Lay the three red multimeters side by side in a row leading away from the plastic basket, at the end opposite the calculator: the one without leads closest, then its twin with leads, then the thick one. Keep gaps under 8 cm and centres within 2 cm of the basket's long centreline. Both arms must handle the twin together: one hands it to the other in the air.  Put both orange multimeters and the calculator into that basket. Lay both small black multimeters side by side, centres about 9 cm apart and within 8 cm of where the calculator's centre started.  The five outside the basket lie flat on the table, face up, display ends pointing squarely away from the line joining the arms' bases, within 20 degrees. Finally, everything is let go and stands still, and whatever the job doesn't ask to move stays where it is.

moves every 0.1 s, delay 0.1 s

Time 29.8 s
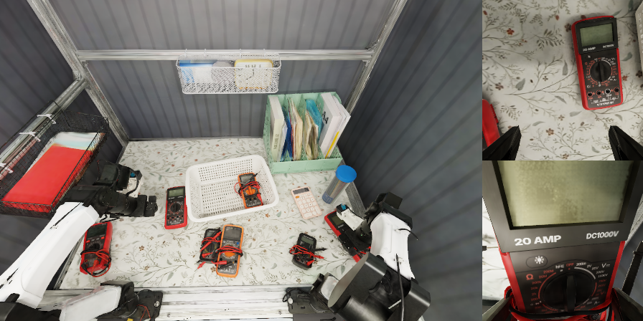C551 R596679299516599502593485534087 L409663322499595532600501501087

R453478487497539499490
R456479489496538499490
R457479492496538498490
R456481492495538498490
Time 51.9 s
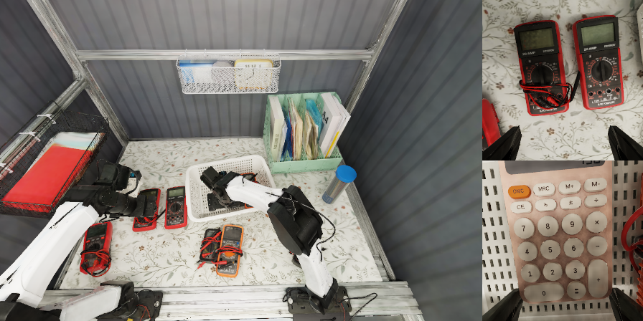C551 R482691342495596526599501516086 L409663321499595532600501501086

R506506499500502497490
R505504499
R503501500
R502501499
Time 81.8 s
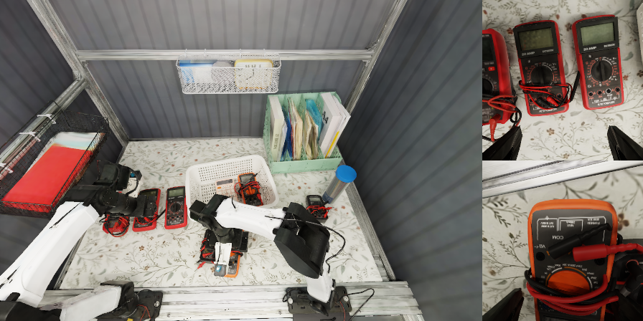C551 R488687296513598486402514510086 L409663322499595532600501501085

R521499495497500489500
R524501495498500491500
R527502494498500491500
R529504494497501492500
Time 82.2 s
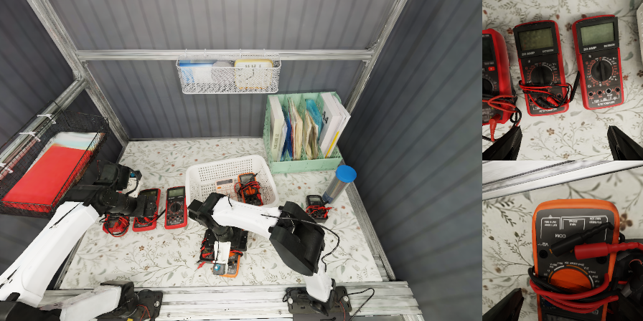C551 R488687296516598485402517510086 L409663322499595532600501501085

R530504493497500492500
R529506493498500492500
R527508494498500492500
R523510495498500494500
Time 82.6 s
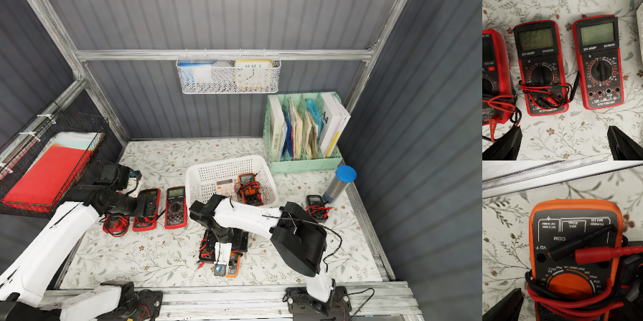C551 R489689296513598486402515510086 L409663322499595532600501501085

R518510496498500495500
R516507497498501496500
R513504499499501497500
R513503499499501497500
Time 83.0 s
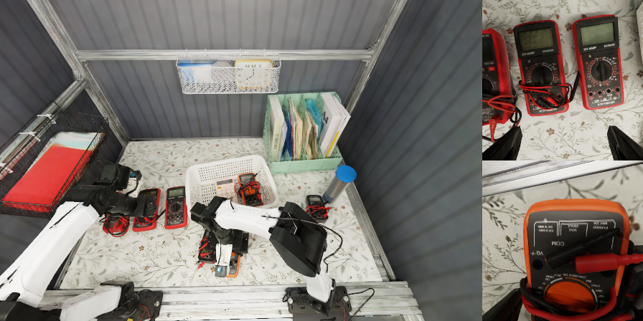C551 R489691296513598486401514510086 L409663322499595532600501501085

R514503499499501496500
R514502499499501496500
R514502499499501496500
R514502499499501496500
R514502499499501496500
R513502499499500496500
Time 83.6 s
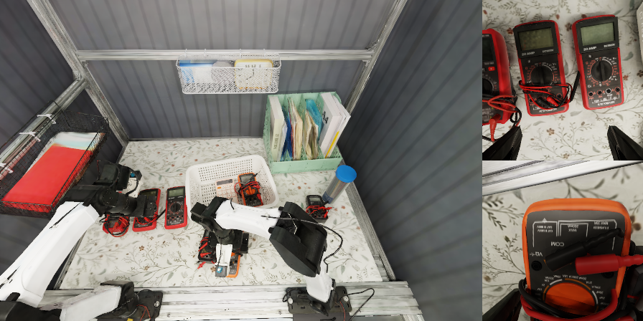C551 R489691296512598485401514510086 L409663322499595532600501501085

R513500498499500496500
R513499498499500496500
R512499498499500496500
R512499498499500495500
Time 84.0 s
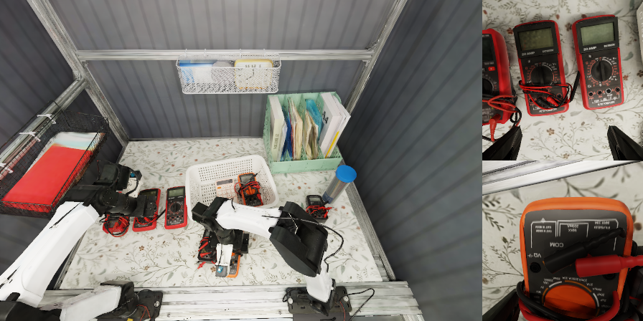C551 R489692296511598485401513510086 L409663322499595532600501501085

R512499498499500495500
R512498498499500495500
R512499498499500495460
R511499498499500495460
R509498497499500496460
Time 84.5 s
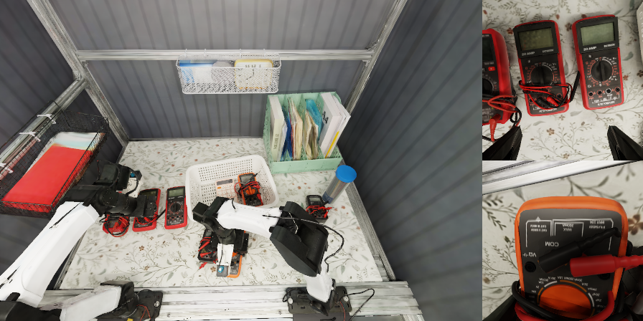C551 R490692296512598485401514510078 L409663322499595532600501501085

R508498497499500496460
R508498498499500496460
R518488491499501496490
R526478485498501496490
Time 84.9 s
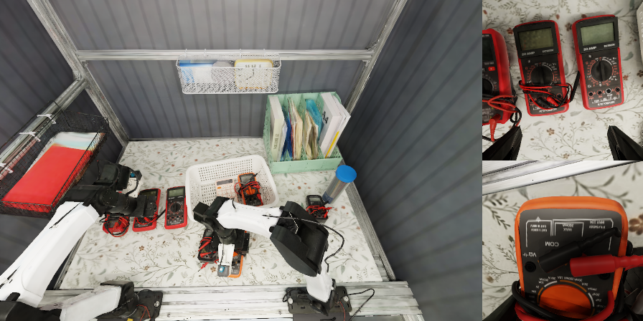C551 R492691296515598485402516510078 L409663322499595532600501501085

R526470480497510497490
R513462481498519501490
R486454489501537509490
R471450493501551512490
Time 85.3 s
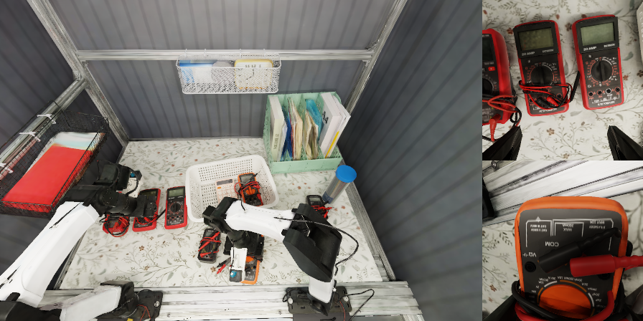C551 R506683290527594480408531522078 L409663322499595532600501501085

R463446500500560513490
R458443507501564515490
R455443517501565515490
R454443524501564515490
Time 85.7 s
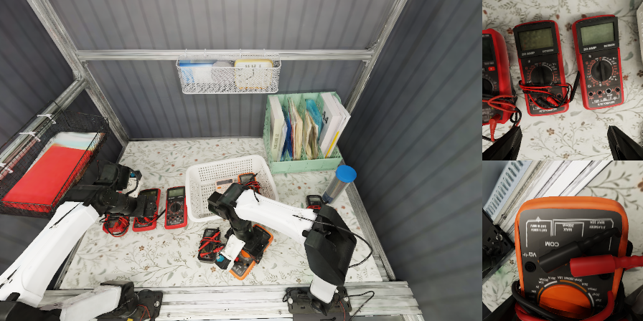C551 R504670292513595472435530570078 L409663322499595532600501501085

R449445537501564516490
R445447547501564517490
R441452560502564519490
R437457570503563520490
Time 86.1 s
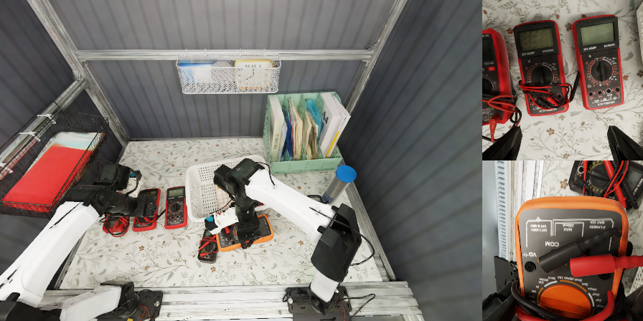C551 R498656304493597475489524596078 L409663322499595532600501501085

R433463582506563522490
R429464592509563524490
R428467598513563528490
R428468603516563530490
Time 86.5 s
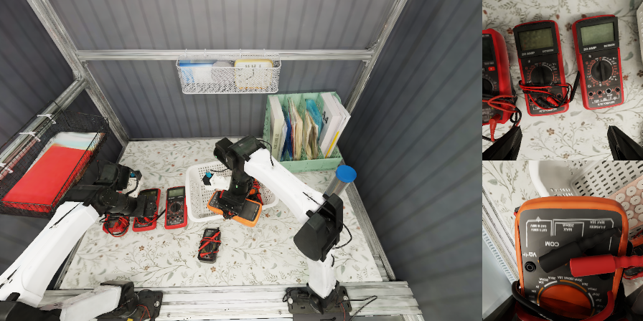C551 R489652325480597488548521585078 L409663322499595532600501501085

R433477595519558528490
R436482590520554527490
R440498570517546519490
R442510555513540513490
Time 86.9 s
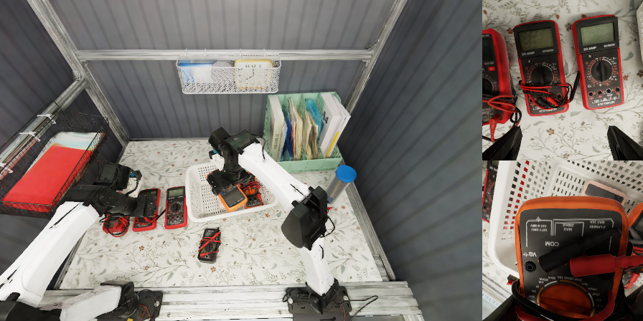C551 R483658343479597508586515549078 L409663322499595532600501501085

R442527535506530507490
R442539518500523504490
R444534516502513508490
R446526520506507512490
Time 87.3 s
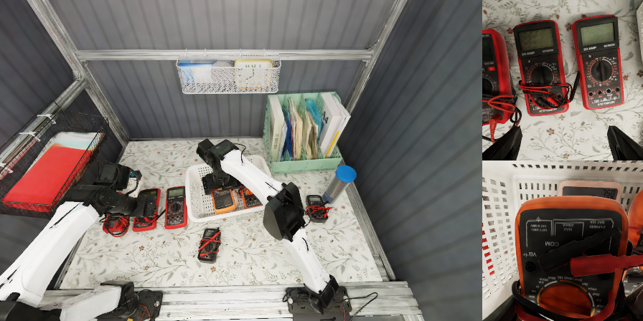C551 R477677345496600503597503525078 L409663322499595532600501501085

R450506523511502518490
R449492524514500521490
R453491521513498520490
R456492518512498518490
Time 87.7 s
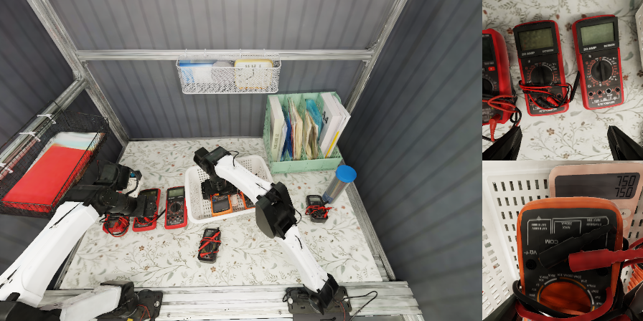C551 R476683345497600502598502522078 L409663322499595532600501501085

R459500515510498516490
R462509513507498513490
R462507513507498513490
R462505513507498513490
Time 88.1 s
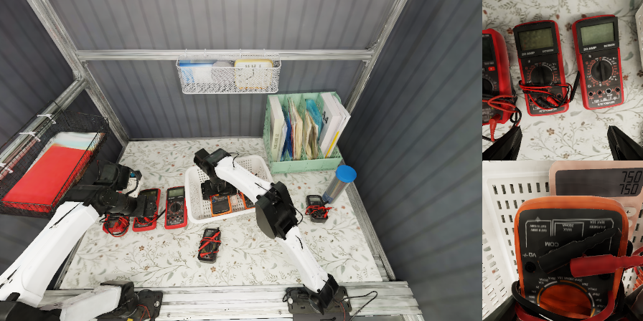C551 R475684345497600503598503522078 L409663322499595532600501501085

R462505513507498513490
R462505513507498513490
R462505513507498513490
R462505513507498513490
R464505513507499513490
R465504513506499513490
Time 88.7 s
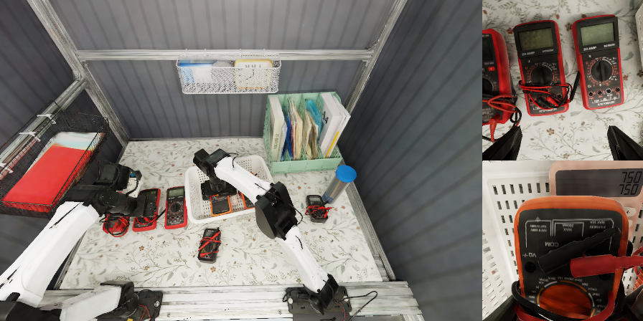C551 R475684345497600504598502522078 L409663322499595532600501501085

R466504513506499513490
R469503514506499512490
R473501513505499511490
R477499514505499510490
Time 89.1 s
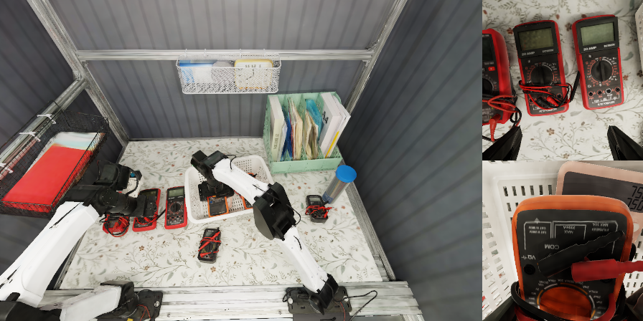C551 R471686345494600505597505523078 L409663322499595532600501501085

R481497513505500509490
R485495513505500508490
R490493512506500506490
R491493512506500505490
